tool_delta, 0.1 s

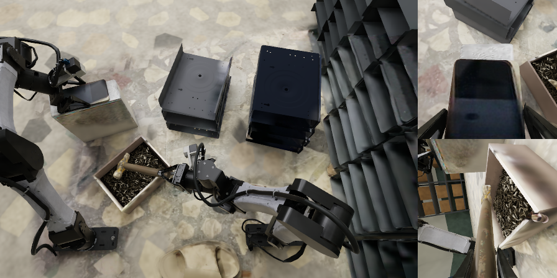R -135 735 202, -92 30 25, 28 95 -11, 25. L -395 650 444, 61 76 21, 36 -3 -93, 89. Camera 875, 1 91 40, 100 -1 0

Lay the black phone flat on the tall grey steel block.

R497500500500499500475 L500500500500500500459
